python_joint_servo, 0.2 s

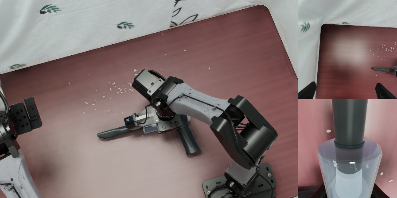R joints 31 98 55 -47 0 -58, 239 -85 23, 1 1 -100, 100 -1 1, 55. L joints 14 77 97 -83 7 11, 276 278 311, 47 0 -88, 2 -100 1, 95. Camera -81 57 1312, 29 -9 -95, -28 -96 0
right.servo_j([0.549, 1.707, 0.959, -0.814, 0.004, -1.016])
right.gripper.move(0.055)
left.servo_j([0.240, 1.339, 1.696, -1.449, 0.116, 0.184])
left.gripper.move(0.095)

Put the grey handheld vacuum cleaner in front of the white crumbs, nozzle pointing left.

right.servo_j([0.550, 1.712, 0.949, -0.813, 0.008, -1.016])
right.gripper.move(0.074)
